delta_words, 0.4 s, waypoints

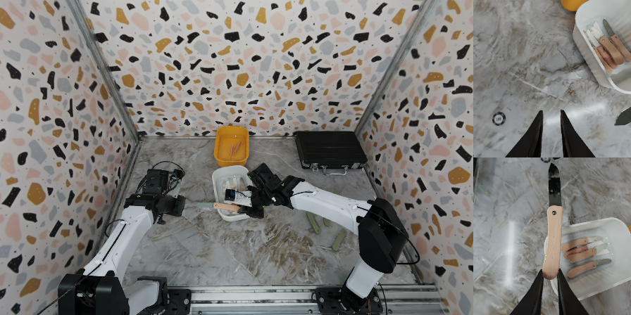R 22 744 393, -57 81 12, 4 -13 99, 21. L -206 742 411, 14 86 49, 97 -1 -26, 26. Camera 871, 1 76 65, 100 -1 0

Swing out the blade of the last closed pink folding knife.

R left 11 down 9 away 33 tipnear 13 cw 39 tipright 9 close 21 L right 1 up 10 away 10 tipaway 4 open 1
